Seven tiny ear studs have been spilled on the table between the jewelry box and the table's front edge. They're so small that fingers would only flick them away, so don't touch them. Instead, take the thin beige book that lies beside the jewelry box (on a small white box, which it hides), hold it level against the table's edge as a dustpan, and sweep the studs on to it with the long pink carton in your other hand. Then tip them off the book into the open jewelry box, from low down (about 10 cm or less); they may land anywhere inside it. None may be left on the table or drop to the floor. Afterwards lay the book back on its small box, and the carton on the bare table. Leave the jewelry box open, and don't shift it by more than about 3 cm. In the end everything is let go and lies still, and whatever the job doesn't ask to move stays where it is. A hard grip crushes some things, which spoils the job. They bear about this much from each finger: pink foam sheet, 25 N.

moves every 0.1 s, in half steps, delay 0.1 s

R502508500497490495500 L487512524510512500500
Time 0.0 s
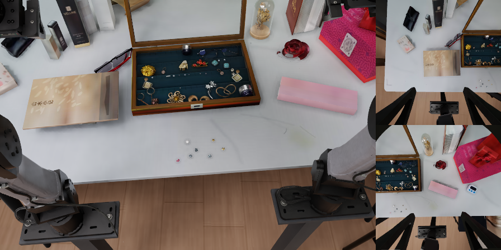C555 R574600388499590544600499504092 L413602381499589546600497508092

R506518499494482489500 L473522550520526500500
R510532500490468481500 L448540575538542506495
R514544501484458476500 L430544594555556511495
R518552502483450474500 L412558582563562521494
R522556503481446472500 L402562570572566529494
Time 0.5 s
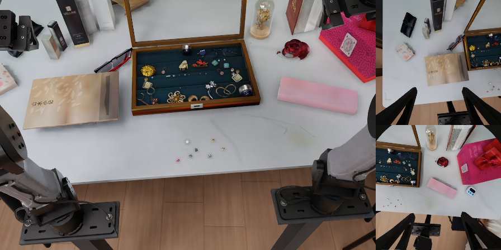C555 R574604388498592539598494519092 L403613387506584554600496494087

R523558505481444472500 L399562542574564538494
R525556507483442472500 L401558524578562547494
R525558509483440474500 L413548504578556555494
R525560509483440476500 L424542490577552563494
R524562511484438478500 L441528480574546568494
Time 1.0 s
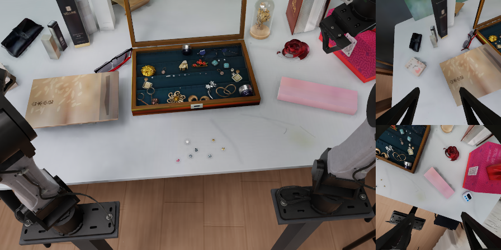C555 R577616387500597526585486551092 L383635387510564576594518472077

R524566513484438480500 L451520471570542574494
R523570515483438482500 L467512464565538579494
R523572517483438484500 L478506461561536582494
R524582521484440487500 L492498460556532585494
R526588524484440487500 L500496459553530589494
